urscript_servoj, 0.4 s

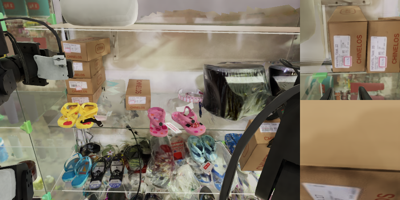R joints -44 38 48 -87 -33 46, 131 -268 97, 51 26 -82, -85 1 -53, 59. L joints 18 35 28 8 29 90, 287 276 224, 98 -20 0, 0 -1 -100, 21. Camera -245 8 336, 92 0 -40, 1 -100 2
servoj([-0.7754, 0.6689, 0.8297, -1.5111, -0.5795, 0.7998]) # right
rq_move(101) # right
servoj([0.3086, 0.6075, 0.4805, 0.1327, 0.5127, 1.5638]) # left
rq_move(199) # left

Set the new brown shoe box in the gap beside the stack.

servoj([-0.3087, 0.5730, 1.1142, -1.5077, -0.4443, 1.3478]) # right
rq_move(128) # right
servoj([0.3083, 0.6098, 0.4888, 0.1136, 0.5182, 1.5772]) # left
rq_move(204) # left
